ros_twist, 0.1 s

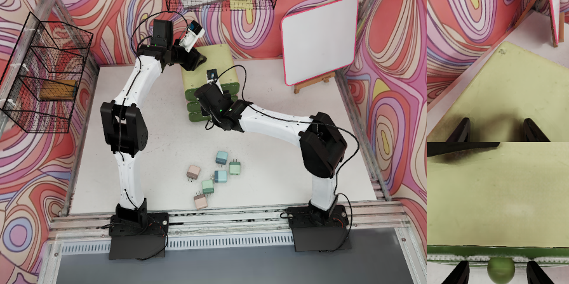R 399 34 187, 84 11 -53, 14 -99 1, 54. L 542 76 244, 52 -64 -56, -78 -62 -2, 51. Camera -188 39 933, 47 0 -88, -4 -100 -2

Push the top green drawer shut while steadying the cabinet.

right_twist: {linear: {x: -0.014, y: -0.002, z: 0.003}, angular: {x: 0.00, y: 0.00, z: 0.00}}
right_gripper: {position: 0.053}
left_twist: {linear: {x: 0.000, y: 0.000, z: 0.000}, angular: {x: 0.01, y: -0.01, z: 0.03}}
left_gripper: {position: 0.051}
